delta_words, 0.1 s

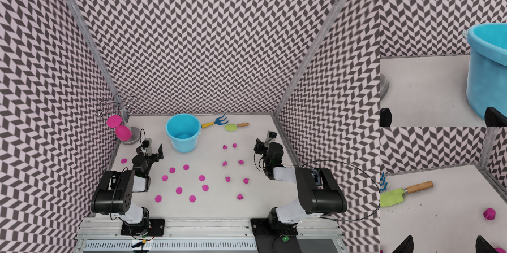R 411 762 513, 17 32 93, 98 5 -19, 63. L -226 745 482, 11 13 99, 99 -1 -11, 93. Camera 887, -2 77 64, 100 2 0

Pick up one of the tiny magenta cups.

R right 34 down 24 away 14 tipnear 11 cw 7 tipleft 4 close 13
